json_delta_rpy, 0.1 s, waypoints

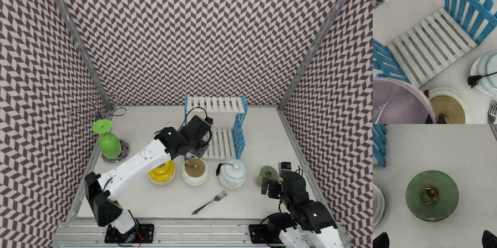R 170 -315 132, 69 -14 -71, -15 -99 6, 94. L 284 10 256, 53 -34 -78, -60 -80 -6, 8. Camera -130 65 882, 64 0 -77, 0 -100 0

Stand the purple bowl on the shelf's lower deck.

{"right": {"position": {"x": 3.2, "y": 1.2, "z": 3.4}, "rotation": {"roll": 0.3, "pitch": -1.4, "yaw": 0.4}, "grip": 1.00}, "left": {"position": {"x": 11.2, "y": -77.7, "z": -36.7}, "rotation": {"roll": 1.3, "pitch": 0.3, "yaw": -18.5}, "grip": 0.00}}
